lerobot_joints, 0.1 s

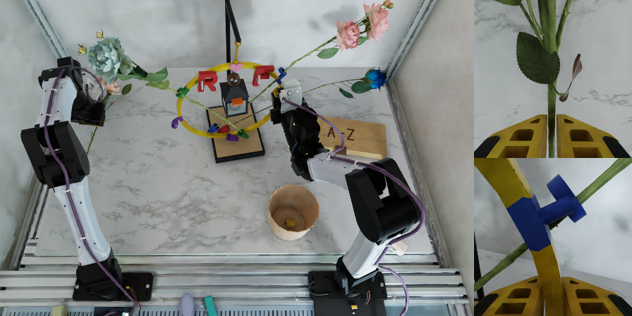R joints 25 99 49 49 12 -7, 477 -141 225, 98 19 -2, 19 -97 13, 10. L joints 16 134 121 -69 3 20, 477 421 69, 16 -2 -99, -11 -99 0, 5. Camera -158 -9 950, 50 -1 -87, -1 -100 1
{"right_j1.pos": 24.7, "right_j2.pos": 98.6, "right_j3.pos": 49.4, "right_j4.pos": 48.5, "right_j5.pos": 12.2, "right_j6.pos": -7.2, "right_grip.pos": 11, "left_j1.pos": 15.7, "left_j2.pos": 133.9, "left_j3.pos": 121.1, "left_j4.pos": -68.6, "left_j5.pos": 2.8, "left_j6.pos": 20.4, "left_grip.pos": 5}

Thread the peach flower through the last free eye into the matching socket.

{"right_j1.pos": 24.7, "right_j2.pos": 98.6, "right_j3.pos": 49.4, "right_j4.pos": 48.5, "right_j5.pos": 12.2, "right_j6.pos": -7.2, "right_grip.pos": 0, "left_j1.pos": 15.6, "left_j2.pos": 128.3, "left_j3.pos": 115.3, "left_j4.pos": -63.6, "left_j5.pos": 3.9, "left_j6.pos": 15.3, "left_grip.pos": 0}
